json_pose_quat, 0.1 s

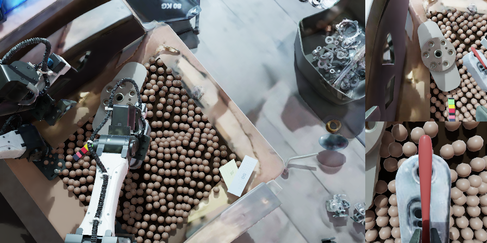R 227 -2 84, 18 11 -98, 50 -86 0, 10. L 178 179 278, 56 0 -83, 0 -100 0, 93. Camera 214 -218 1123, 15 16 -98, 72 -69 0
{"right": {"position": [0.227, -0.002, 0.084], "rotation": [0.028, -0.960, -0.259, -0.103], "gripper": 0.010}, "left": {"position": [0.178, 0.179, 0.278], "rotation": [0.000, -0.956, 0.002, -0.294], "gripper": 0.093}}

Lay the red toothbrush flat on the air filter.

{"right": {"position": [0.228, -0.002, 0.084], "rotation": [0.022, -0.960, -0.259, -0.102], "gripper": 0.000}, "left": {"position": [0.178, 0.179, 0.277], "rotation": [0.001, -0.956, 0.002, -0.294], "gripper": 0.094}}
